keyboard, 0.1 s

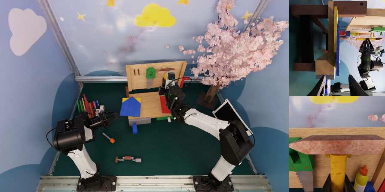R 127 575 594, -12 -1 99, 99 2 12, 20. L -173 763 467, 88 3 47, 3 -100 1, 40. Camera 897, 1 77 63, 100 -1 0

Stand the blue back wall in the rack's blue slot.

R> w2 x20
